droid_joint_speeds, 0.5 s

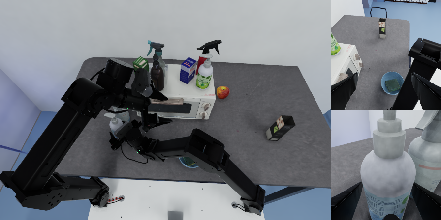R joints 68 138 87 34 18 4, 299 272 60, 63 72 -29, 75 -66 1, 72. L joints -34 75 98 -65 38 31, 202 47 370, 13 -84 -53, -99 -16 -1, 79. Camera -125 41 845, 56 1 -83, 3 -100 1

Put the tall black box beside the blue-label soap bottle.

[0.05, -0.41, -0.57, 0.11, 0.07, 0.03, 0.21, 0.00, 0.00, 0.00, 0.00, 0.00, 0.00, 0.13]
